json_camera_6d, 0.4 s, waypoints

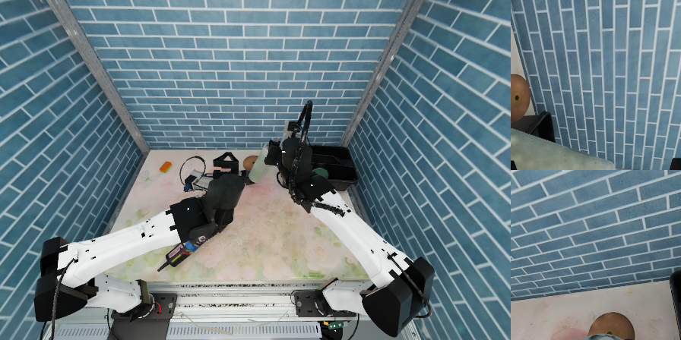R 66 -90 634, -21 -60 77, 94 11 34, 25. L -83 -9 586, -1 -64 77, 5 -77 -64, 92. Camera 798, 1 -64 -77
{"right": {"position": [0.066, -0.090, 0.634], "rotation": [0.285, -0.790, -0.543, 0.935, 0.106, 0.338], "gripper": 0.025}, "left": {"position": [-0.083, -0.009, 0.586], "rotation": [-0.999, -0.031, -0.043, 0.052, -0.768, -0.639], "gripper": 0.092}}

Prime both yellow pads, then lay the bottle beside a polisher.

{"right": {"position": [0.042, -0.083, 0.638], "rotation": [0.441, -0.744, -0.502, 0.866, 0.206, 0.456], "gripper": 0.000}, "left": {"position": [-0.083, -0.009, 0.586], "rotation": [-0.999, -0.033, -0.043, 0.053, -0.768, -0.639], "gripper": 0.093}}
